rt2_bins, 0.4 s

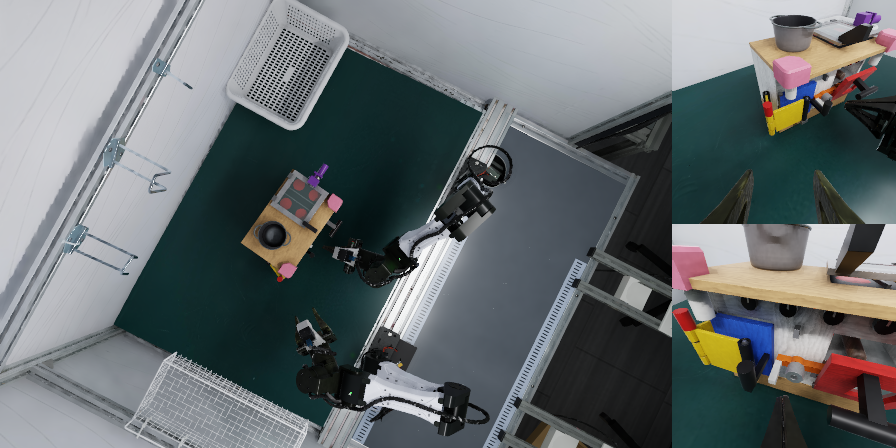R 299 66 119, 96 17 -22, 18 -98 2, 0. L 262 257 187, 73 -54 -41, -60 -80 -2, 50. Camera 286 43 1378, 2 -4 -100, -89 -46 0

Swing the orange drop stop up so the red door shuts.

0 128 128 128 129 127 128 255 128 128 128 128 128 128 117
